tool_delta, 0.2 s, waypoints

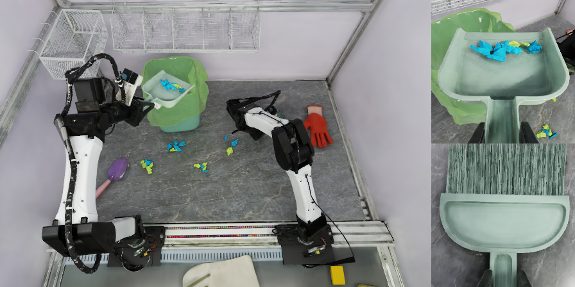R 215 921 572, 56 76 33, 51 0 -86, 22. L -210 603 466, 51 54 66, 82 -9 -56, 26. Camera 935, 1 88 48, 100 -1 0

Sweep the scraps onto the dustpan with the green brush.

R497502502499499500478 L526482495504511508474
